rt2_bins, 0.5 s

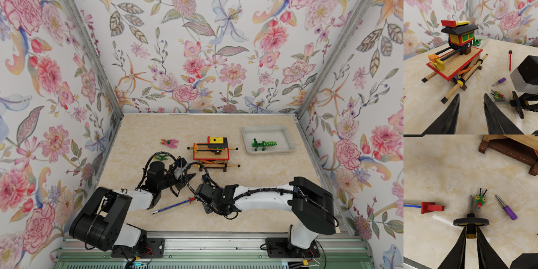R 182 16 40, 42 18 -89, 41 -91 1, 15. L 286 104 105, 53 -79 -31, -83 -56 0, 40. Camera -137 60 876, 64 -1 -77, 0 -100 1

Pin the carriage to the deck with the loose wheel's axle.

0 158 113 159 142 86 86 255 128 128 128 128 128 128 143
